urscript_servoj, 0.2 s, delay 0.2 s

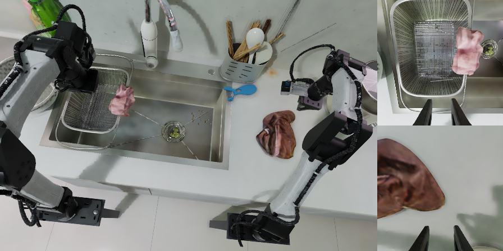R joints -18 139 131 -81 -1 -96, 451 -457 73, 2 1 -100, 98 -22 2, 31. L joints -2 98 87 -66 0 -2, 360 294 151, 21 0 -98, -1 -100 0, 24. Camera -1 5 819, 38 -5 -92, 9 -99 10
servoj([-0.3203, 2.4291, 2.2886, -1.4137, -0.0183, -1.6700]) # right
rq_move(171) # right
servoj([-0.0415, 1.7150, 1.5104, -1.1565, -0.0040, -0.0305]) # left
rq_move(190) # left

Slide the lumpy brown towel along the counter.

servoj([-0.3244, 2.4823, 2.3134, -1.4103, -0.0055, -1.6861]) # right
rq_move(173) # right
